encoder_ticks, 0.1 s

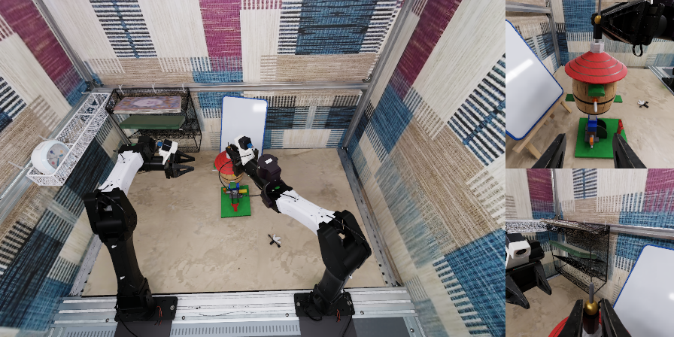R joints 33 97 69 35 -10 -1, 438 8 334, 73 68 10, 68 -74 3, 14. L joints 4 124 115 -72 81 83, 446 167 249, 8 -99 -15, -100 -8 -1, 45. Camera -107 -65 902, 62 -1 -78, -2 -100 -1
2426,3155,2833,2443,1938,2033,14,2089,3463,3359,1227,2974,2992,45

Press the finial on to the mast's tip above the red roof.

2427,3162,2833,2436,1939,2030,0,2089,3463,3359,1227,2974,2992,46
